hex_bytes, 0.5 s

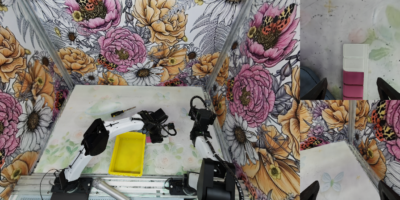R 324 696 500, 40 30 87, 91 -3 -41, 93. L 66 839 403, 34 94 6, 14 2 -99, 83. Camera 895, 1 77 64, 100 -1 0

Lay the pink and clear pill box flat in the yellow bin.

8098027FD7F68087F50007F67FE80F7F77F68021E6
